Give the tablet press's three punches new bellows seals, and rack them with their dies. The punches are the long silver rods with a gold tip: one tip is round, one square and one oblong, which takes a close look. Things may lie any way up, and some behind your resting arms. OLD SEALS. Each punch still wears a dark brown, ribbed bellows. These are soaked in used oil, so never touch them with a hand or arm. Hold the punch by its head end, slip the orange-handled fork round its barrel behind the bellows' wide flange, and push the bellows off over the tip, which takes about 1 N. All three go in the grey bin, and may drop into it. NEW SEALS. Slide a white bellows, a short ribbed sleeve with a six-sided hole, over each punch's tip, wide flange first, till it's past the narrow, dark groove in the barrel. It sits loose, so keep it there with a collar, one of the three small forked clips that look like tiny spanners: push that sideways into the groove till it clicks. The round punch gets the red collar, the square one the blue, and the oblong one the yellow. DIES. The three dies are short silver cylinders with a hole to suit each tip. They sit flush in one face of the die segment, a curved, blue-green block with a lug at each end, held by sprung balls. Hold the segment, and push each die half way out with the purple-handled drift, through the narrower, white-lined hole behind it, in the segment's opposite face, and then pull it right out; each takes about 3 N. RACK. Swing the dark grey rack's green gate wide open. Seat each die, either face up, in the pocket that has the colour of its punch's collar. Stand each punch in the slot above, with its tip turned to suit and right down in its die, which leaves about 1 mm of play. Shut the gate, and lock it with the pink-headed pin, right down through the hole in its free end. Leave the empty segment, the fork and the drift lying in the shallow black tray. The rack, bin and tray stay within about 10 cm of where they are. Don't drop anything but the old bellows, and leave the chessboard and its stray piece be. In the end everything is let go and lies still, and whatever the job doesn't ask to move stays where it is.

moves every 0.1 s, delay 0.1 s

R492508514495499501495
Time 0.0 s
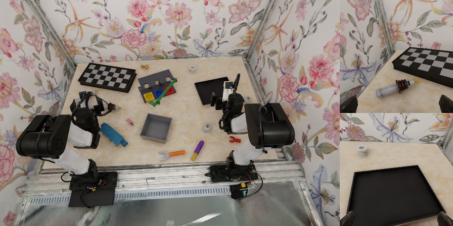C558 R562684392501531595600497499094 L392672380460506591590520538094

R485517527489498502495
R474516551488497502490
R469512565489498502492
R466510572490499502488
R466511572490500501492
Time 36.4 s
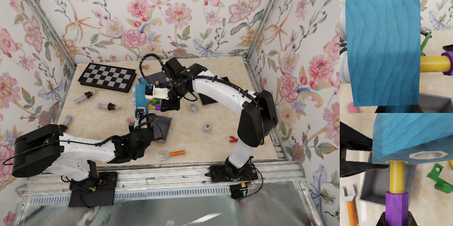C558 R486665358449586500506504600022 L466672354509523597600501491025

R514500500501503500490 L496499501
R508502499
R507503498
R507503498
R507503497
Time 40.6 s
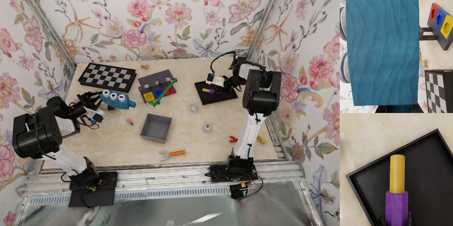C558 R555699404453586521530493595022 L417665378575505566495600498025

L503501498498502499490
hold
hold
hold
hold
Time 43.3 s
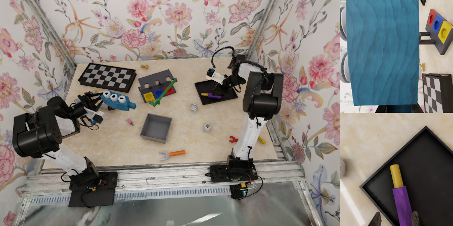C558 R551692401456587522556507583036 L417666377576505565496600496025

R439474475475554506500
R445473477477558506505
R447470481480560506505
R447468482482561508500
R446466484484562510500
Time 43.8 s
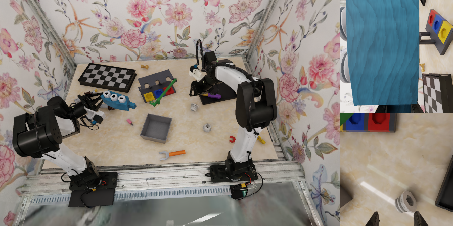C558 R525684391461590518586529542040 L417666377576505565496600496025

R446462488487562512500
R444458492489563514500
R442457491492554514500
R441457491495545514500
R456481499496533508500
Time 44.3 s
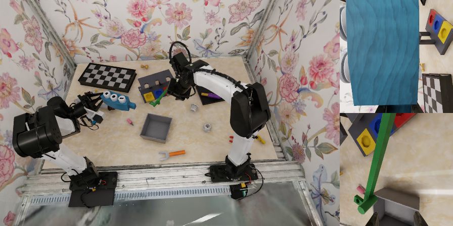C558 R494672378462590521587543474040 L417666377576505565496600496025

R470507507495524502500
R490519512495517498500
R501516513498513497500
R505499512503509499500
R505490512506506500500
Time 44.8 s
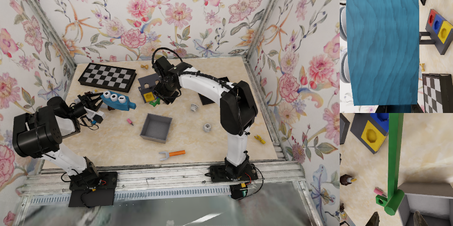C558 R483675376464591519578541453040 L417666377576505565496600496025

R504490511506505500500
R504490511506504500500
R503490510506503500500
R501490508505502501500
R500490506504501501500
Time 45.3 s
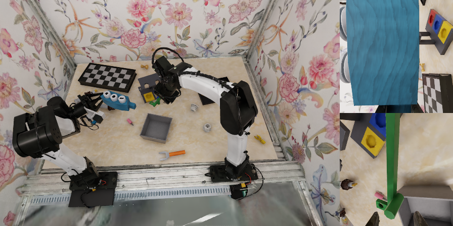C558 R484675377466591522577541451040 L417666377576505565496600496025

R499491503503500502500
R499493502
R500497500
hold
R501503499
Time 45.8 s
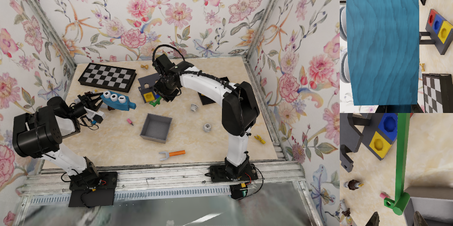C558 R483672379464590526576544452040 L417665377576505565496600496025

R501503499
R501503499
R500503499
R500503498
R500503498
R500503498
R500503498
R497514500497499497500
R494526503495499496500
R493538502492496492500
R492546501491493490500
R507538495490488488500
R522526490491485486500
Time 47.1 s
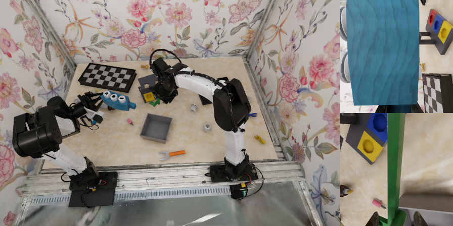C558 R482680380469593521578538451040 L417665377576505565496600496025

R536512486491478483500
R547506486491474480500
R552505489492468478500
R554506491493464477500
R554508496495461478500
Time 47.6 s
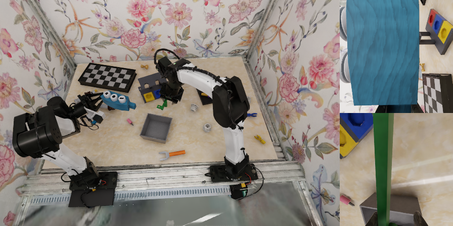C558 R494683378482598508594520473040 L417665377576505565496600496025

R555509499496460480500
R557509503496460484500
R559508504496460488500
R558508509497460490500
R555506512498460492500
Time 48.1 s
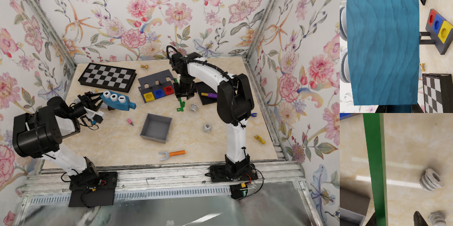C558 R511683382493600503599506512040 L417665377576505565496600496025

R548502520501460494500
R544501527503460495500
R539501534506460495500
R535502540507459495500
R529506543507461494500
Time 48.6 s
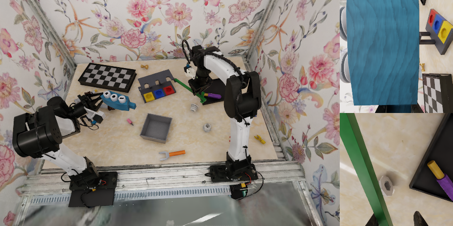C558 R531682394496600507583500556040 L417665377576505565496600496025

R525507546508463494500
R518507543507471495500
R514507539506477495500
R507508525503485496500
R504508513501491497500
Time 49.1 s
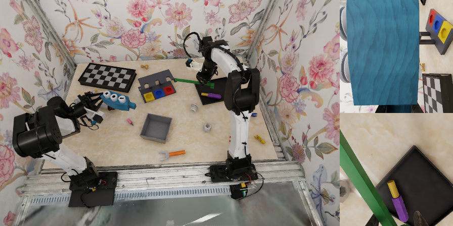C558 R539682411496598517558489581040 L417665377576505565496600496025

R501491503504496499500
R501474501508499501500
R492455501515501505500
R483437502522502509500
R459441490522500514500
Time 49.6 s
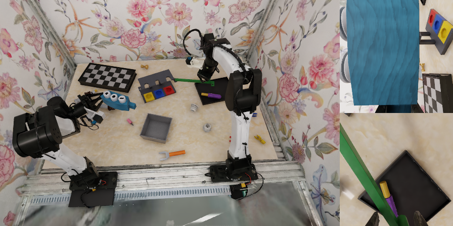C558 R539676413494597525554482582040 L417665377576505565496600496025

R437455478520497519500
R418472466515492523500
R412478464514491526500
R415474467514490528500
R416468467514490530500
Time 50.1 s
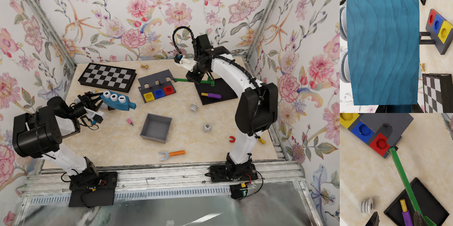C558 R517661399472586544552475582040 L417665377576505565496600496025

R415464467513489532500
R415464465511487533500
R415464464508486533500
R417464463505485532500
R417464462503483532500
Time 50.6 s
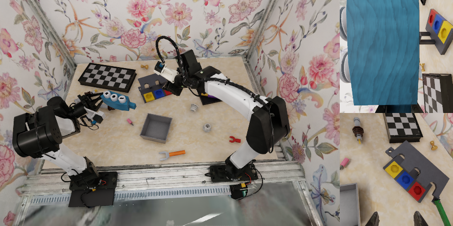C558 R487653381439565544544481588040 L417665377576505565496600496025

R419464459501482531500
R424474459498483526500
R428485461496483521500
R438506477494487512500
R447520492493491505500
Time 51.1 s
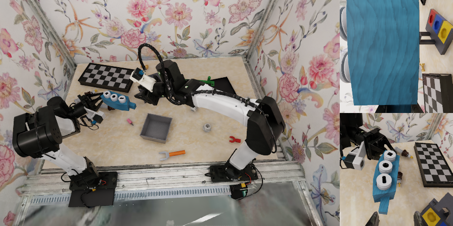C558 R459645364414544527527493596040 L417665377576505565496600496025

R465513501495495503500
R479499502498497504500
R488488499500498505500
R489486498501498506500
R490488498501498505500
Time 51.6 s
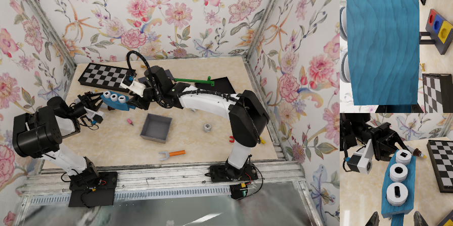C558 R451652363414546521522498597040 L417665377576505565496600496025

R490490498501498505500
R492492498500498503500
R494495499
R497500500
R499505500
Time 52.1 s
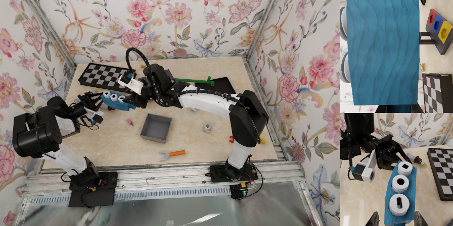C558 R449648363411542520521498598040 L417665377576505565496600496025

R500507500
R500505500
R501503500
R501502499
R501502499
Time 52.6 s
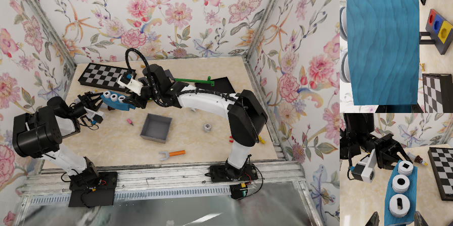C558 R448649363411542519521498598040 L417665377576505565496600496025

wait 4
R501502500
R501502500
hold
hold
R495506503
R490511505499500499500
R485515508498500498500
R481513511499500498500
R485508510500500499500
R490506507500500500500
R495503505
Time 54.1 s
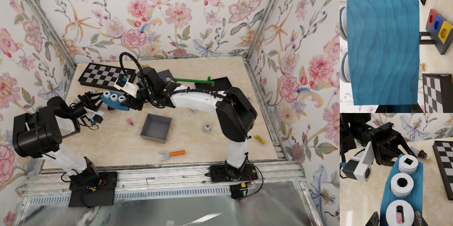C558 R443656364413547517519501598040 L417665377576505565496600496025

R496503504
R497502503
R497503503
R497502503500500500460
R497503503500500500460
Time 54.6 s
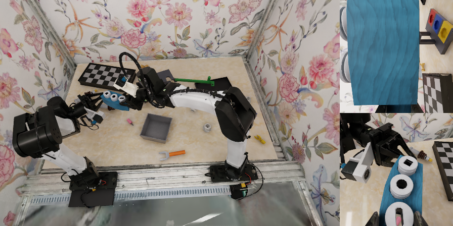C558 R443656365413546517519500598038 L417665378576505565496600496025

R498503503500501499464
R498502503499501499464
R499502503499501499464 L502500499
R500502502 L502499498
R500501502500501501490 L503499498
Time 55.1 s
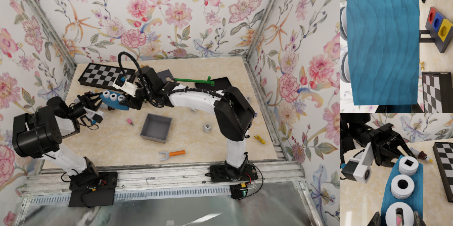C558 R442656365413546517519500598036 L417666378575506566497600496025

R499500502 L503499498
R498493503502501503490 L503500499
R497486503503500505490 L502501499502501501490
R496479504504500507490 L502502499
R495473504506500509490 L502502499
R495470505506500509490 L502503498
R496466505507500510490 L502503498
R496463505507500510490 L503504498
R496460505507501511490 L503504498
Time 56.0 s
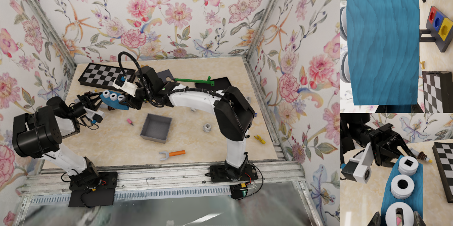C558 R442656365413546517519500598036 L416665378575505566496600496025

R497459505507501511490 L503504498
R498458504507501510490 L503504497
R499461503506501509490 L503503497500502501490
R500464503505501508490 L503502497
R501465503504501507490 L503501497
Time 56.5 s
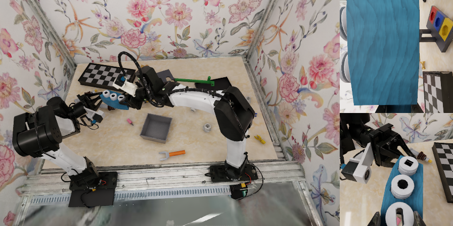C558 R442656365413546517519500598036 L417665378575505566497600496025

R502466502504501506490 L502500497500502500490
R501466503505501507490 L502499497
R501466503505501507490 L501499498
R501466503505501507490 L501499498
R501466503505501508490 L501499498
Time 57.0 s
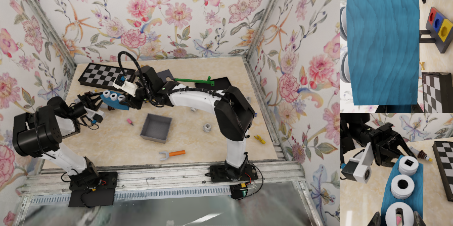C558 R442656365413547517519500598036 L417666378575505566497600495025

R501466503505501508490 L501499498
R500466503505501508490 L501499498
R500466502505501507490 L501499498
R500467501505501507490 L501499498
R499468501505501507490 L501499498
R498469502506500507490
R498470503506500508490
R498471503506499508490
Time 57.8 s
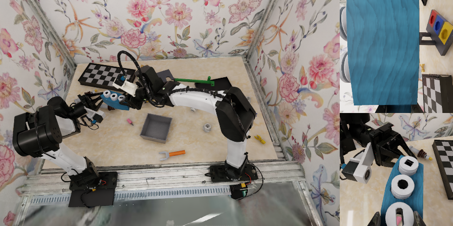C558 R443655365414548517520501598036 L418665378576505564498600495025

R498472503506499507490
R498474504506499507490 L498502500
R497475504506499507490 L498504500
R497476504505499507490 L498504500
R497477503505499506490 L498505500
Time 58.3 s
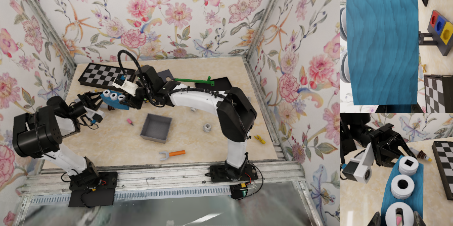C558 R443654364414547517520501598036 L418664378577504564498600496024

R497478504505499506490 L498505500
R497479504505499506490 L498506500
R497481503505499506490 L498508500
R497483503505500505490 L498509500
R497483503504500505490 L498510500
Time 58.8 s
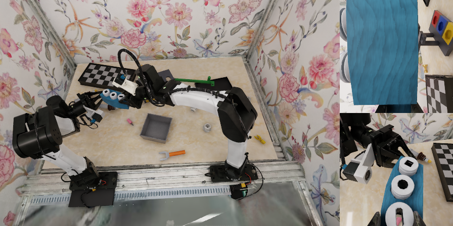C558 R443653365413546517520501598036 L418663378577504564498600497024

R497484503504500505490 L498510500
R497484503504500505490 L498510499
R497485503504500505490 L498511500
R497486503504500505490 L498511500
R497487503504500505490 L498512500
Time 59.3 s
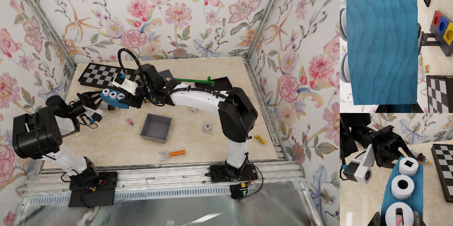C558 R443652364413546517520500598036 L418662378577503564498600497024

R497487503504500505490 L497513500
R496488503504500505490 L497513500
R496488503504500505490 L497513500
R496488503504500505490 L497513500
R496488503504500504490 L497513500
R496488504504500505490 L497513500
R496489504504500505490 L497513500
R496489504504500505490 L497513500
R496489504504500505490 L497513500
R496489504504500505490 L496513500
R496489504504500504490 L496513500
R496489504504500504490 L496514500
R497495504503500503490 L497514500
R498502504502500502490 L497514500
R499508504501500501490 L497513500
R499514503500501500490 L496513500
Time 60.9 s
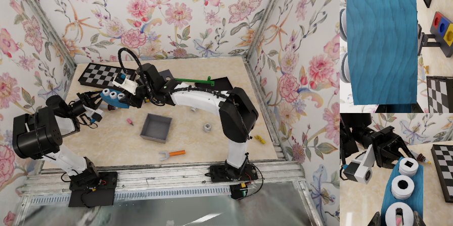C558 R443652364413546517519500598036 L418662377578503563498600497025

R499514503 L496514500499498502490
R499514503 L496514500499498502490
R499514503500501500514 L497514500
R499514503500501500507 L497513500
R499514503500501500506 L497513500
R499552496491500489500 L493511505494494498490
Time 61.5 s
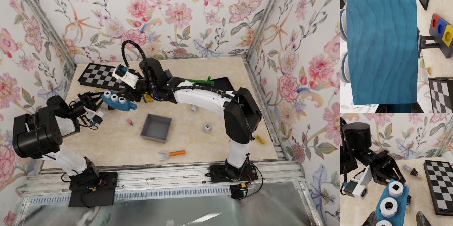C558 R444634367407528523521491597044 L420663376580503560494600503025

R494609493480499475500 L492507509492493496490
R492633495475500469500 L492504509492493496490
R496624495476500471500 L493502508494494496490
R501596497480501476500 L494500506495495497490
R504562501486502482500 L496498504497497498490
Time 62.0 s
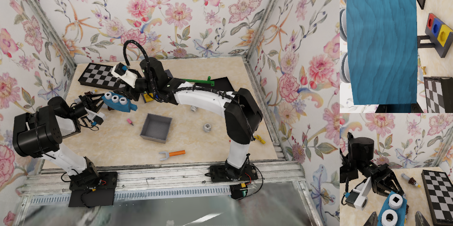C558 R442640366407529521519492598043 L419666376578505562495600498025

R505534502491502488500 L497497502
R504519503494502492500 L499496501
R504518503494502492500 L500496500
R504518503494502492500 L500496500
R504519502494501492500 L500496500
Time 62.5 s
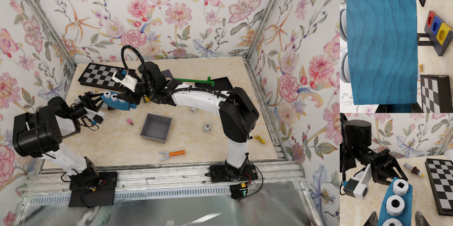C558 R441645367409535520520495598043 L418666377577506564497600494025

R504521502494501492500 L500496500
R504522502494501492500 L501496500
R504521501494501492500 L501496500
R504520499495501493500 L501496500
R504516499496500494500 L501498500
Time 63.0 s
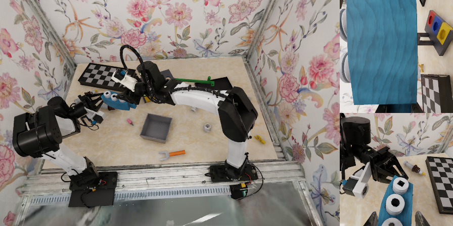C558 R441647367410538520520497598043 L418666377577506564497600495025

R503509499497500496500
R502505499
hold
hold
R500498500
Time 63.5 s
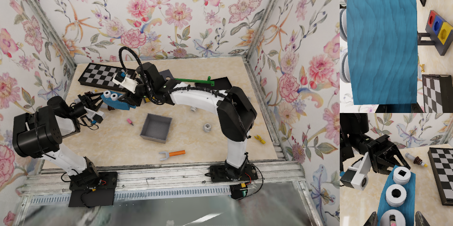C558 R442651367412543519521499598043 L418665377577505564497600496025

R500498501
R500498501
R500498501
R499498500
R499498499
R499498499
R499498499
R498505497499499499495
R497512494498499498495
R497516494498499497493
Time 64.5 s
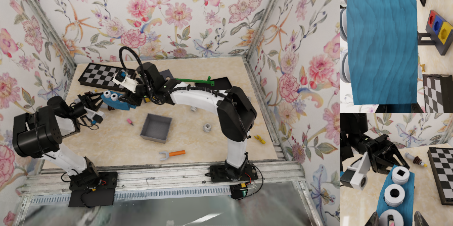C558 R443651367412543519521499598040 L418665377577505564496600496025

R499519495497499496495
R499518495498499497500
R499516495498499497500
R499517495498499497466
R499517495497499497466
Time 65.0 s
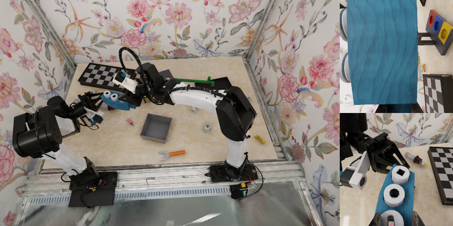C558 R442652367412544519521499598024 L418665377577505564496600497025

R500516495497499497486
R500514495498499497500
R500514495498499497500
R501513495498500497500
R501513495498500497500
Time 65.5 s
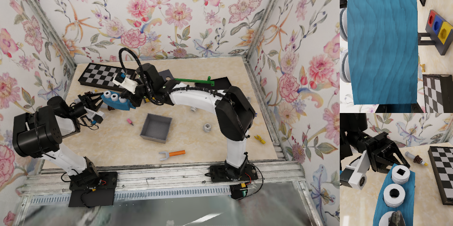C558 R442653367412544519521499598000 L418665377577505564496600497025

R502508498
R502501501
R502500501
R502499501
R502499501
R502499501
hold
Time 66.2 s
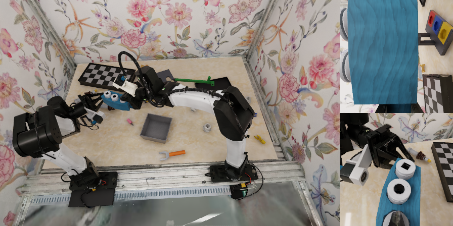C558 R442656366413546518520500598000 L418666377577505564496600497024

hold
hold
R500492504498508502523
R498484507496517504523
R494478501496516505538
R488473491498512507522
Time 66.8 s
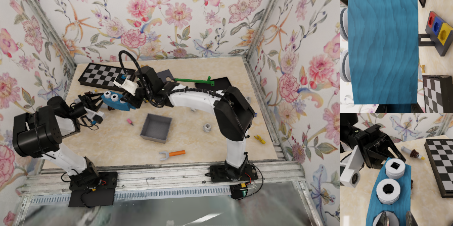C558 R443656368415547524527501596022 L418666377577505563496600497024

R489474491499506507512
R494475497501504507500
R498474503502503507500
R498474503502502506500
R498474503503502506500
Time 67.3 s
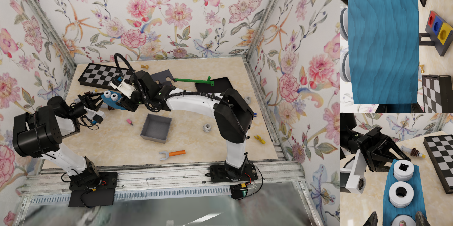C558 R440656365417548529535505594044 L418666377577505564497600495024

R498474503503501506500
R498475503503501507500
R498476502503500506500
R498481502503500505500
R497488502503500504500
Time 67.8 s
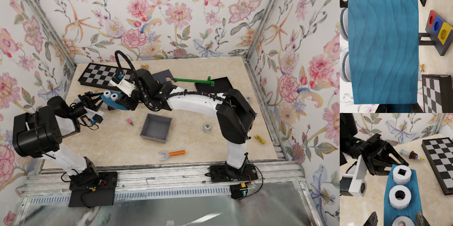C558 R440652365416545530536505593044 L418666377577505564497600495024

R498496501
hold
R500503500
R500505500
R500506499
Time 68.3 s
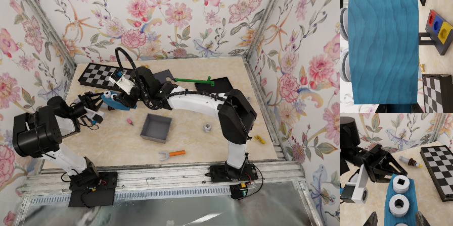C558 R439648366414541531536505593044 L418666377577505564496600496024

R500506499
R501506500
R501506500
R501506499
R501506499
R500504500
R500502500
hold
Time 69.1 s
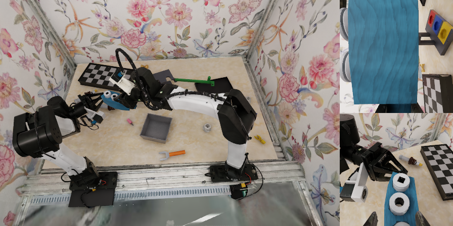C558 R440649366415542531536505593044 L418666377577505564496600496024

hold
R494507504499500499500
R488512507
R482517511498500498500
R478520513
R483512509
R489505505
R493499502500499500493
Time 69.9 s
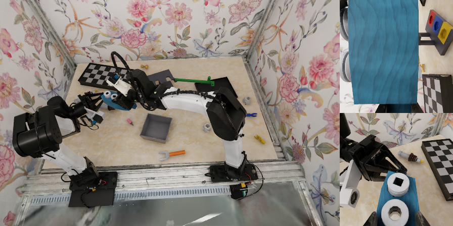C558 R435656368416545530537505593044 L418666377577505564496600496024

R493500501500499500493
R494503501499499499495
R495508500
R495508500
R495507500
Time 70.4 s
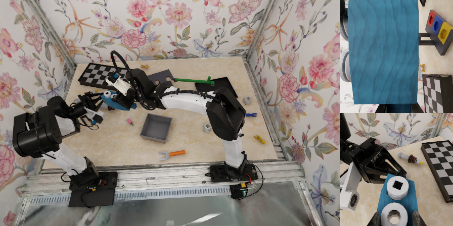C558 R435655369416544531537505593037 L418666377577505564496600496024

R495507500499499499463
R495507500499499499463
R496507502499500499472
R496507502499500499472
R496506502499500499472
